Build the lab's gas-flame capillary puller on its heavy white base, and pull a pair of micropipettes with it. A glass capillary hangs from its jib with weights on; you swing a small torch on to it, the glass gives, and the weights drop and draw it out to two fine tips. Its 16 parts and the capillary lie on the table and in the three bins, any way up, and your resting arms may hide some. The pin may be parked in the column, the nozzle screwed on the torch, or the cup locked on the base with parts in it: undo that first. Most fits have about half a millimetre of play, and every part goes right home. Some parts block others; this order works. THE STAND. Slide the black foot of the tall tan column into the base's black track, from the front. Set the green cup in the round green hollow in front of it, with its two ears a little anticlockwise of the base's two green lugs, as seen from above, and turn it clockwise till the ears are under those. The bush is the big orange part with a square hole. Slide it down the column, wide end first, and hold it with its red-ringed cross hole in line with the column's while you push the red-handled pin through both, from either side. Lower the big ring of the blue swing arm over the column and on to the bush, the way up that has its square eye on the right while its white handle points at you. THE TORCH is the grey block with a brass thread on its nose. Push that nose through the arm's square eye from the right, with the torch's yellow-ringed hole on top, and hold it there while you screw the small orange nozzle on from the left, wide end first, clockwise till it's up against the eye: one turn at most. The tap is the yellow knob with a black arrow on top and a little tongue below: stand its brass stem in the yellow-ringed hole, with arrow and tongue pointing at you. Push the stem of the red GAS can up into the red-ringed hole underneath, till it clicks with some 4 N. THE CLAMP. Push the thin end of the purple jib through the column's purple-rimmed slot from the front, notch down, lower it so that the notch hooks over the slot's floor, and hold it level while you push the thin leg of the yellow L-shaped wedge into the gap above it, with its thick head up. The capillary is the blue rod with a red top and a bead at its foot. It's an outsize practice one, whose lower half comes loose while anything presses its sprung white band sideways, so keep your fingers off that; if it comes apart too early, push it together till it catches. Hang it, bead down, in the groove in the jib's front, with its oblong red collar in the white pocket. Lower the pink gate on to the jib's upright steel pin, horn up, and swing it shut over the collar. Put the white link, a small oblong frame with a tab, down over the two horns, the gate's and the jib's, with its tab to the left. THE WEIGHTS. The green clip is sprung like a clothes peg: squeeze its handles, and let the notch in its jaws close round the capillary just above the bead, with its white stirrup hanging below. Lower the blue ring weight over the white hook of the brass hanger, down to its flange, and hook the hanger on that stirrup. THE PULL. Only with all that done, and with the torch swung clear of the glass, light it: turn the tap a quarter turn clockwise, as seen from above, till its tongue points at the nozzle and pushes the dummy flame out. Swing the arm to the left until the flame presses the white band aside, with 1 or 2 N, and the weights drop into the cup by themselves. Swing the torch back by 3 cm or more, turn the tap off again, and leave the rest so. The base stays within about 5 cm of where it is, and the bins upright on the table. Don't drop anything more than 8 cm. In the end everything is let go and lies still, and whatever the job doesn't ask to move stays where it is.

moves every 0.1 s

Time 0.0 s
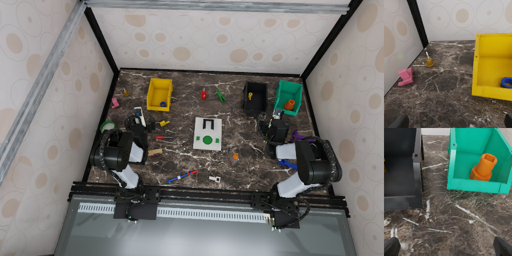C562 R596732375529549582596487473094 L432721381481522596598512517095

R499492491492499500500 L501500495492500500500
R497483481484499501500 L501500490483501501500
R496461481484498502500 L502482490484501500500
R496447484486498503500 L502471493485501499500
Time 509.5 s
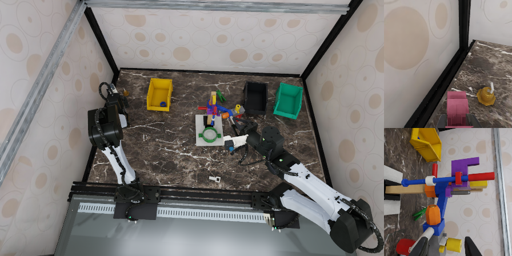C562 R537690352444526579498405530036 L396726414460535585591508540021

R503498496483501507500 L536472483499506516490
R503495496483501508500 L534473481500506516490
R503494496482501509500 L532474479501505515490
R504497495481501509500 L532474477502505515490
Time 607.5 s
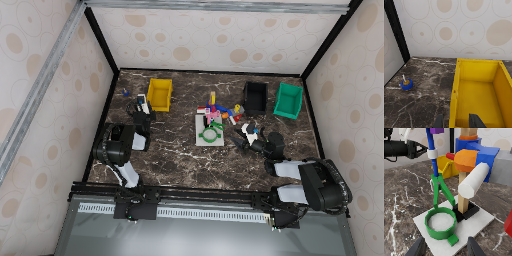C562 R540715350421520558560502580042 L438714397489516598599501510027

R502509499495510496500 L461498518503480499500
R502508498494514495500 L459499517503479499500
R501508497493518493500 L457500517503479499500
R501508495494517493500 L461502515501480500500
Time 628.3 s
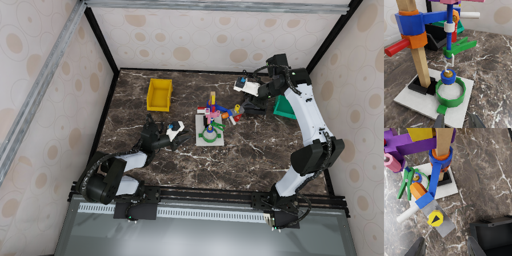C562 R549681371451584524527488596042 L493712348590523537539498408026

R498513488491500501500 L498497501
R498513488490500501500 L499496501
R498513487490500501500 L499495501502498500500
R498511488491500501500 L499496501
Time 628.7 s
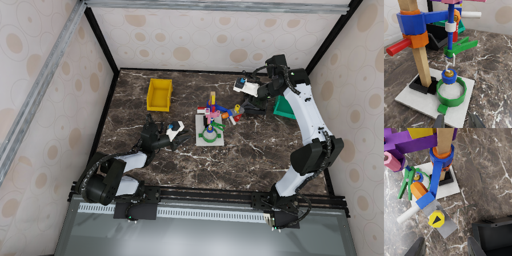C562 R549682371451585522527491596042 L493712349589523538540499408026

R498507489493499501500 L499497501
R498503493496499501500
R499501496
R499500498
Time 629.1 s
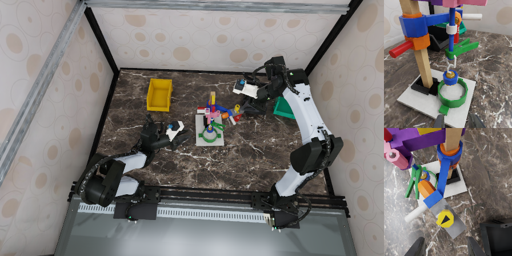C562 R548684369450585517527496596042 L492711349589523539540500408026

hold
hold
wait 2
R498503503500502500500
R496506505500504501500
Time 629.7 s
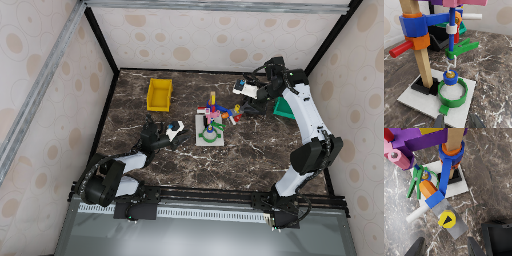C562 R548684368450585516527498596042 L492711349589523539540500408026

R495508506500504501500
R495506507501504501500
R495503508503503501500
R496503508503503501500
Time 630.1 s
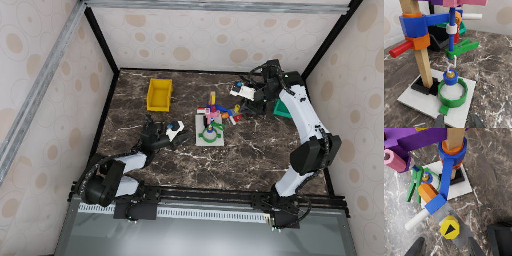C562 R546688368450585515530501596042 L492711349589523539540500408026

R496503507503502500500
R496501508504502500500
R496501508504502500500
R497503509504502500500
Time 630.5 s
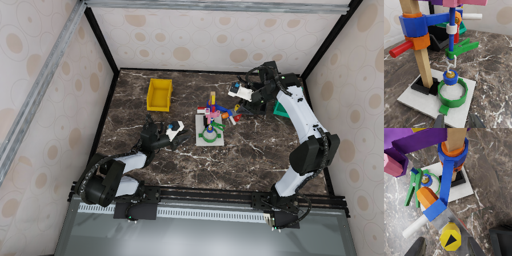C562 R544690369449585515530501595042 L492711349589523539540500408026

R499501508504502500500
R499501507504501499500
R498502506504501499500
R497504505503501499500
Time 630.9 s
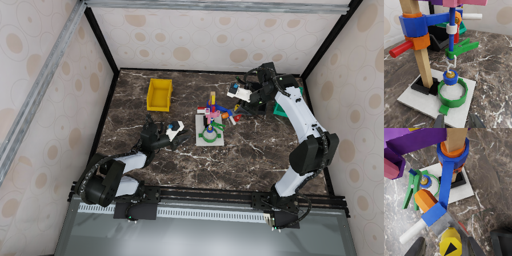C562 R543692369449585515530502595042 L492711349589523539540500408026

R499503505503501499500
R501499507504502499500
R502497507504502499500
R502497507504502499500
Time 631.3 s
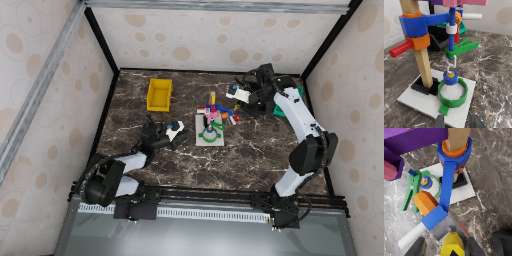C562 R542693369449585514530502595042 L492711349589523539540500408026

R502496506504501499500
R502497506504501499500
R503497505503501499500
R503497503
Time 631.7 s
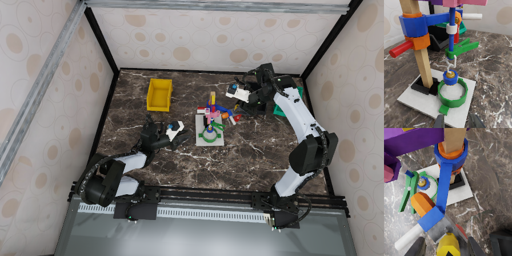C562 R542693370449585516530500595042 L492711349589523539540500408026

R502497502
R502497501
R501497501
R501497500
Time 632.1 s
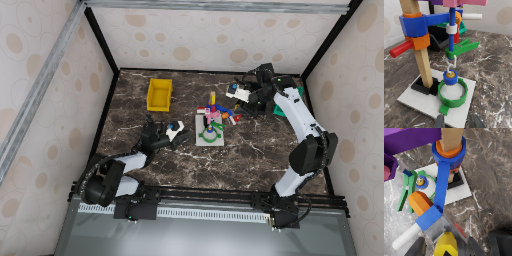C562 R543693370450585517531499595042 L492711349589523539540500408026

R501497500
R501497500
R500497500
R500497500
R500497500
R500497500
R500498500
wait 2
R499499500500500500460
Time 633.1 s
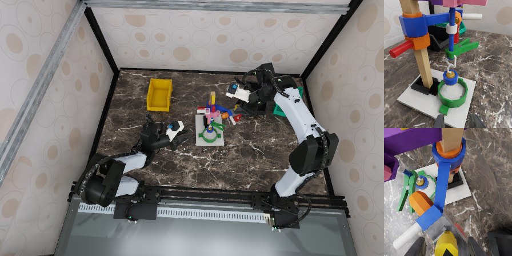C562 R543693370450585517531499595031 L492711349589523539540500408026

R499499500500500500460
R500499500500500500480
R500499500500500500483
R500499500500500500483
R500499500500500500483
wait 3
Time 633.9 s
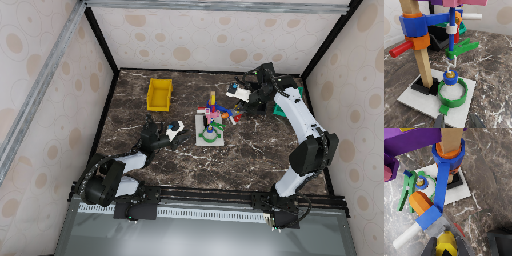C562 R543692370450585517531499595018 L492711349589523539540500408026

hold
R501501500500494500490
R503501501499488500490
R503502507499487500490
R502509512497488500490
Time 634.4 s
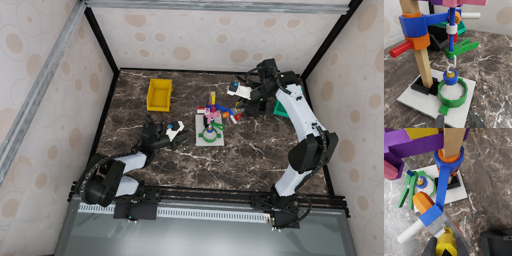C562 R544689372449585516524496597018 L492711349589523539540500408026

R501514508496491500490
R499513507497499501490
R498513508497507501490
R498513508497514501490
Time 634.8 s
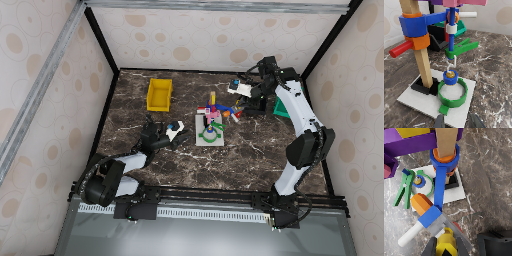C562 R544690374449585515524497597018 L492711349589523539540500408026

R499513509497518501490
R501508508499520501490
R501503507501520501490
R500502506501520501490
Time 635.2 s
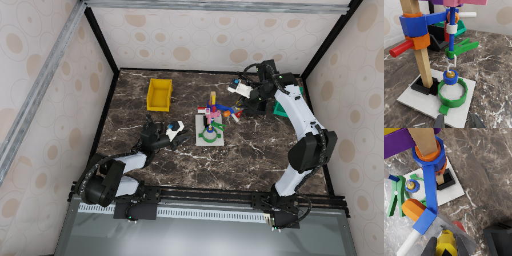C562 R544692375451585521541500591018 L492711349589523539540500408026

R501503506501521500490
R501505506500521500490
R502506506500522500490
R502506506500522500490
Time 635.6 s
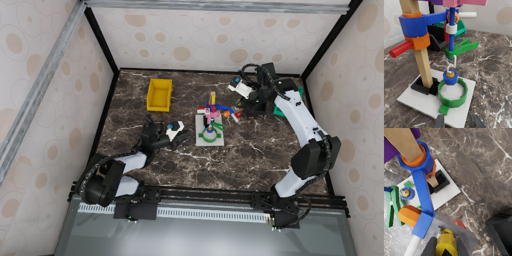C562 R544691374456584530557501582018 L492711349589523539540500408026

R502506506500522500490
R502505506500522500490
R503505506500522500490
R503505505500522500490
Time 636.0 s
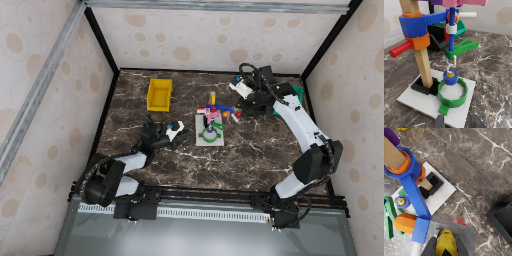C562 R544692375462585537572502569018 L492711349589523539540500408026

R504505505500522500490
R504505505500522500490
R504506505500522500490
R504506505500522500490
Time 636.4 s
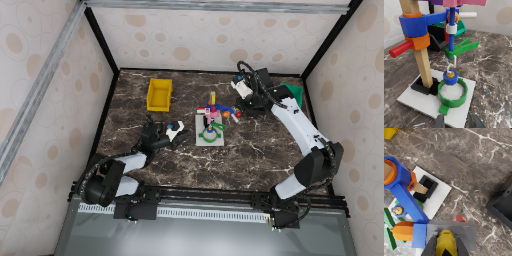C562 R544692375470585543584503554018 L492711349589523539540500408026

R505505504501522500490
R505505504501522500490
R505505504501522500490
R505505504501522500490
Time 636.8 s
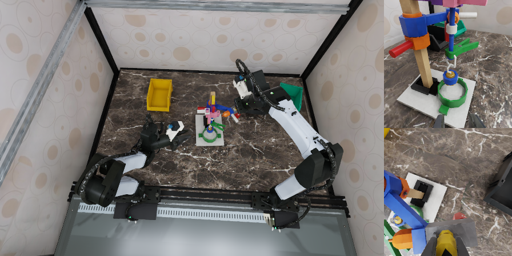C562 R544692374478585547593504537018 L492711349589523539540500408026

R505505503501522499490
R505505503501522499490
R505505503500523499490
R505506503500523499490
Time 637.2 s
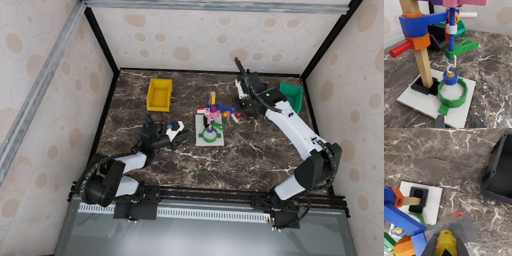C562 R544692374487585551598504518018 L492711349589523539540500408026

R506506503500523499490
R506506504500522498490
R506507505499522498490
R506507504499523498490
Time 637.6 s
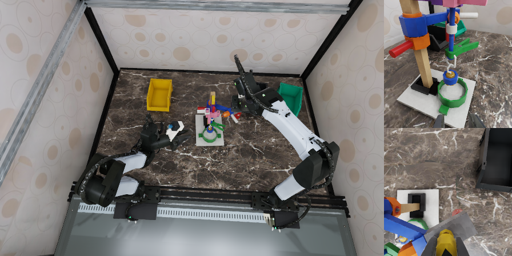C562 R544691374495585552600506499018 L492711349589523539540500408026

R506508504499523497490
R506508503499522497490
R506508503499522497490
R503508504499520497490
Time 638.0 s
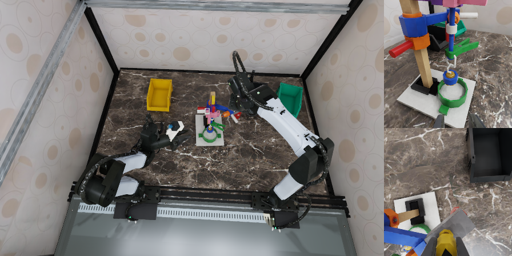C562 R544691374505586551598506480018 L492711349589523539540500408026

R501507505500517497490
R501507505500512497490
R501507505501508497490
R501507505501504497490
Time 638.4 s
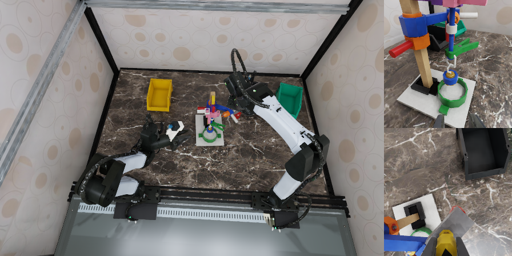C562 R544691374510586549595507470018 L492711349589523539540500408026

R500507505501503496490
R500507505500502496490
R500507505500502496490
R500506504500501497490
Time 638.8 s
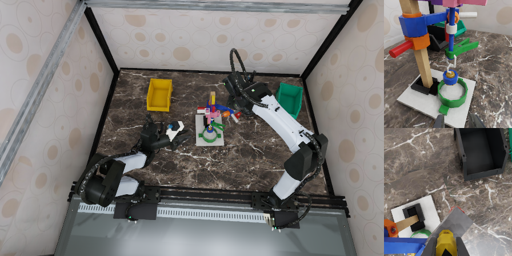C562 R544691375512586549595505468018 L492711349589523539540500408026

R500506503
R500506503
R500506503
R499506502
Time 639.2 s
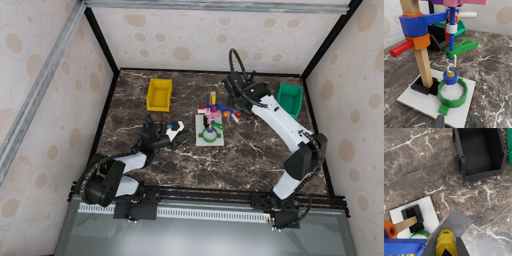C562 R545691375513586550595504468018 L492711349589523539540500408026

R499505502
R499506502
R499505501497496499490
R500505499494492498490
R500505500495492498490
R499505499496493500490
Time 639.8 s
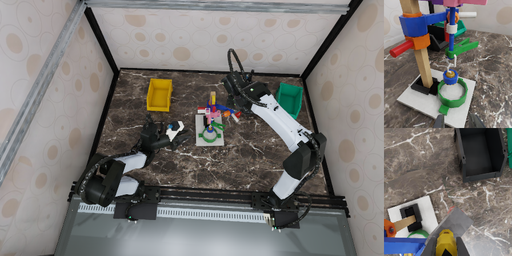C562 R545691375514586549596501471019 L492711349589523539540500408026

R499506499497495501490
R500506498497497501490
R499506498497499502490
R498506498497500502490
R498506498497500502490
R498505498497500502490
R498505498497500502490
R498506498497500502490
R498505498497500502490
R498505498497500502490
R498505498497500502490
R498505498
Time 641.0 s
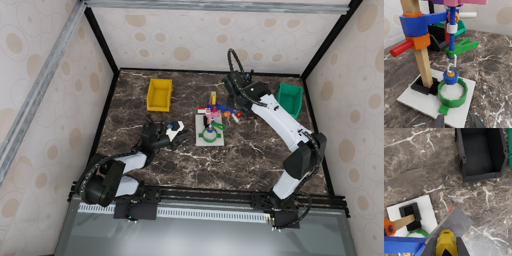C562 R545691375513586549596501472019 L492711349589523539540499408026

R498505498
R498505498
R499504498497492500490
R501503498497484498490
R500504498497481498490
R500503498499480499490
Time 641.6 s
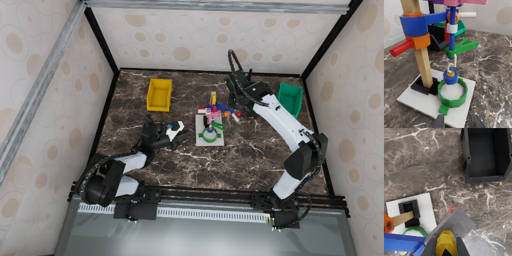C562 R545692376509587549598500482019 L492711349589523539540499408026

R501502496499483500490
R501502495499486500490
R502503495499491499490
R502502496499495499490
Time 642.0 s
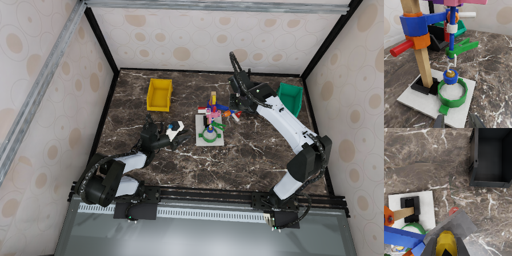C562 R545692376503587549600500493019 L492711349589523539540499408026

R502502496499497500490
R501502496
R500501497500499501490
R499501497
R499501497
R499501497
R500501498
R500501498
R499501498
R499501497
R499501497
R499501497
R503498498501505500490
R507495499501511500490
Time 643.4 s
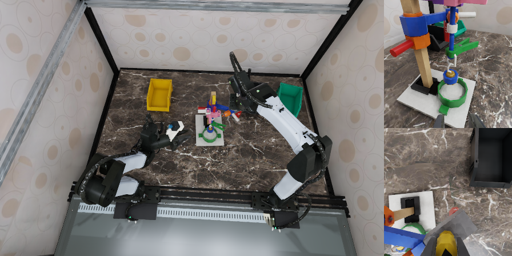C562 R545693376503587549600501491019 L492711349589523539540499408026

R508494499501514500490
R509493500501516499490
R508492499502515498490
R508492499502513498490
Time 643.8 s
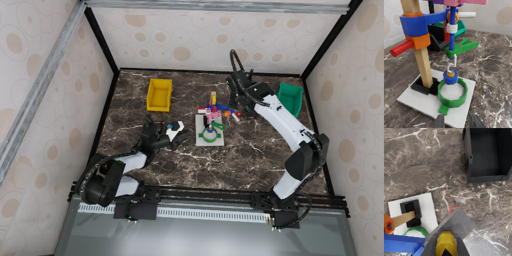C562 R545693376508587548598503479019 L492711349589523539540499408026

R507492499502511498490
R506492500501509498490
R505492500501507498490
R505493500502505498490
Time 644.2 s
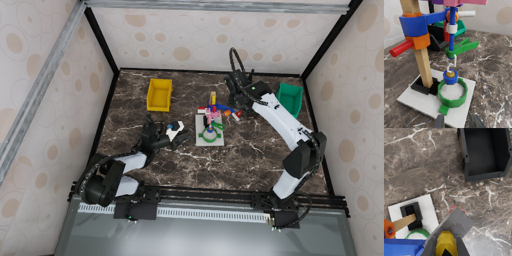C562 R545693376510588547596503473019 L492712349589523539540499408026

R505494499502504498490
R504494500502503498490
R504495500501502498490
R504496500
R504497500501501498490
R504498500
R504498500
R504498500
R504498500
R504498500
R504498500
R504498500
R504498500
R504498500
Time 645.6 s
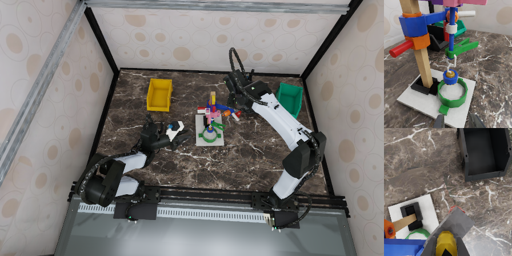C562 R545693376511587547596503473019 L492712349589523539540499408026

R504498500
R503498500
R503498500
R502498499
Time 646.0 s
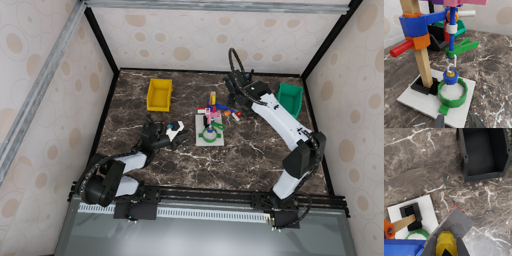C562 R545692376512587548596502473019 L492712349589523539540499408026

R502499499
hold
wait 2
R501499499499500500522
R501499499499500500522
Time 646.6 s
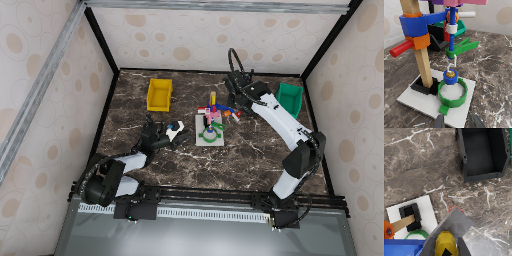C562 R545692376513587548596501472030 L492712349589523539540499408026

R502500497498500499519
R500501496
R495485490499498502500
R490469485502497503500
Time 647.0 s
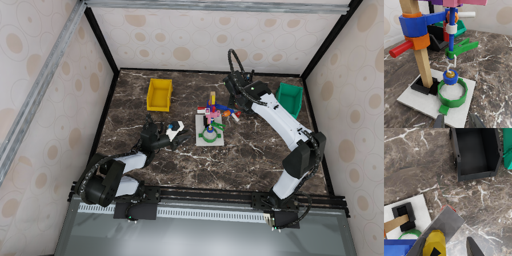C562 R547692374516587546596497471040 L492712349589523539540499408026

R489467483506494503500
R490473482509491504500
R493482481510489503500
R494487485511487503500
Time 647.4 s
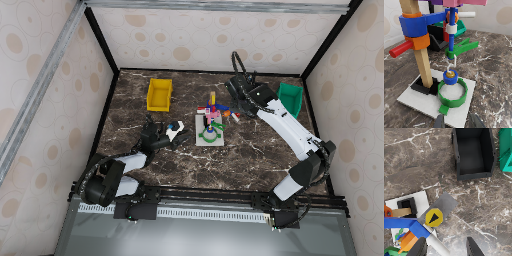C562 R547685368514584553597499477040 L492712349589523539540499408026

R493493481514483502500
R495497474516480501500
R495498467518477501500
R493493469519476502500
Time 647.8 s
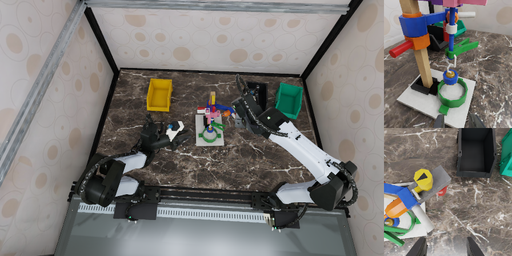C562 R550689356507577563600496494040 L492712349589523539540499408026

R489489484516481504500
R486490495513483504500
R484492501510484505500
R484497498509483504500
